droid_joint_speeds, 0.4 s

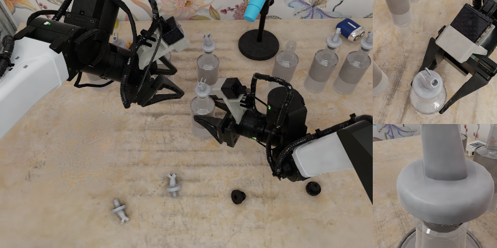R joints 25 119 50 57 -37 -8, 407 -2 90, 45 87 -17, 89 -46 1, 53. L joints -18 105 93 -46 40 43, 389 56 209, 18 -75 -64, -96 -26 3, 55. Camera -8 0 705, 52 5 -85, 3 -100 -4

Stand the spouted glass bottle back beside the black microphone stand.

[0.00, -0.22, -0.01, -0.12, 0.22, 0.05, 0.63, -0.05, -0.22, -0.41, 0.89, -0.57, -0.45, 0.23]
